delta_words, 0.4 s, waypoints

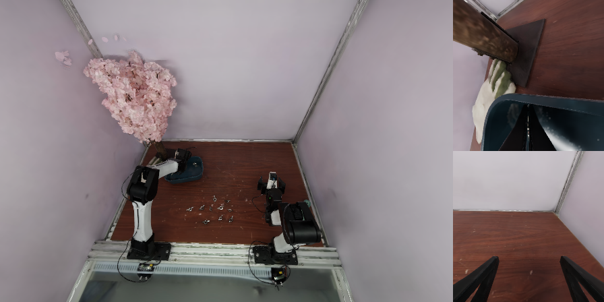R 245 820 456, 16 22 96, 99 -7 -15, 93. L -372 894 601, -56 68 47, 81 56 16, 3. Camera 930, -1 77 63, 100 1 0

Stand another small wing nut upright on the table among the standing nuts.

R right 0 tipaway 0 close 1 L right 19 up 88 tipaway 5 ccw 1 tipright 5 close 3
